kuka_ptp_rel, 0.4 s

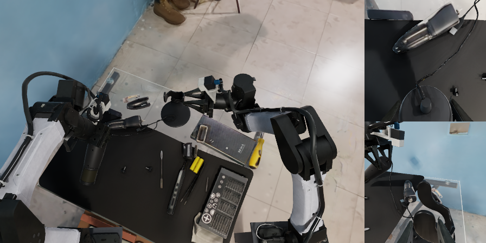R joints 18 128 67 50 -62 -9, 431 -9 120, 15 99 -7, 99 -15 -2, 28. L joints -4 90 70 -59 8 19, 314 265 118, 18 -14 -97, -41 -91 6, 55. Camera 19 8 862, 41 0 -91, -3 -100 -1

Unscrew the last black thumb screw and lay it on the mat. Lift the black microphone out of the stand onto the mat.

R: GRIP(0.0)
L: PTP_REL {A1 4.29, A2 12.20, A3 6.94, A4 -7.66, A5 -4.23, A6 -2.04}
L: GRIP(14.2)
